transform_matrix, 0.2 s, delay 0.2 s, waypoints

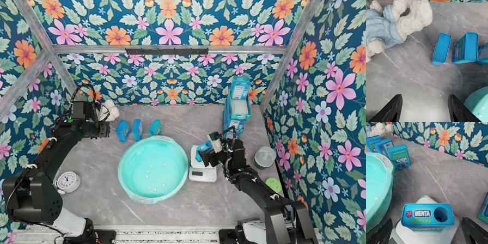R 346 -181 149, 74 50 -45, 57 -82 0, 92. L 414 306 196, 57 1 -82, 1 -100 0, 61. Camera -112 -61 905, 63 -1 -78, -1 -100 0
right matrix: 0.369 0.566 0.737 0.346 0.258 -0.824 0.504 -0.181 0.893 0.004 -0.451 0.149; gripper: 0.092
left matrix: 0.823 0.010 0.568 0.414 0.008 -1.000 0.007 0.306 0.568 -0.002 -0.823 0.196; gripper: 0.061

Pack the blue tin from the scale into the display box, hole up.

right matrix: 0.375 0.564 0.736 0.347 0.259 -0.826 0.501 -0.180 0.890 0.002 -0.455 0.146; gripper: 0.093
left matrix: 0.821 0.012 0.570 0.414 0.010 -1.000 0.006 0.305 0.570 0.000 -0.821 0.196; gripper: 0.060
